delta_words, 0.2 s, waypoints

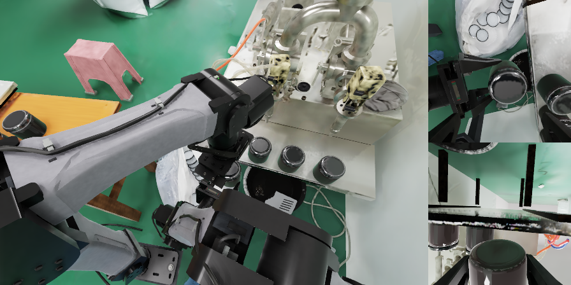R -6 565 185, 47 35 81, -87 6 48, 61. L -7 454 194, 1 100 3, 55 -3 83, 92. Camera 582, -7 87 49, 100 8 0

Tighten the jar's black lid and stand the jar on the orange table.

R left 8 up 13 near 7 tipaway 2 ccw 1 tipleft 1 close 14 L left 2 down 14 near 7 tipnear 2 ccw 1 tipleft 1
